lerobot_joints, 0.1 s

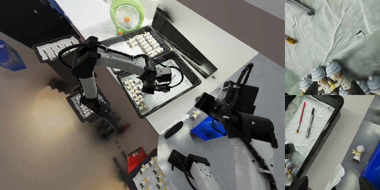R joints 19 57 62 -59 -7 20, 237 -207 226, 51 30 -81, 10 -95 -29, 70. L joints -50 103 74 -56 -12 21, 246 71 73, 21 7 -98, -92 -33 -22, 44. Camera -84 -90 721, 38 24 -90, 54 -84 0
{"right_j1.pos": 19.4, "right_j2.pos": 57.4, "right_j3.pos": 61.7, "right_j4.pos": -58.8, "right_j5.pos": -6.5, "right_j6.pos": 20.2, "right_grip.pos": 74, "left_j1.pos": -49.9, "left_j2.pos": 103.1, "left_j3.pos": 73.8, "left_j4.pos": -56.0, "left_j5.pos": -11.6, "left_j6.pos": 20.5, "left_grip.pos": 47}

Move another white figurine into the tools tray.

{"right_j1.pos": 19.4, "right_j2.pos": 57.4, "right_j3.pos": 61.7, "right_j4.pos": -58.8, "right_j5.pos": -6.5, "right_j6.pos": 20.2, "right_grip.pos": 75, "left_j1.pos": -48.9, "left_j2.pos": 104.2, "left_j3.pos": 70.8, "left_j4.pos": -52.1, "left_j5.pos": -11.5, "left_j6.pos": 21.6, "left_grip.pos": 48}
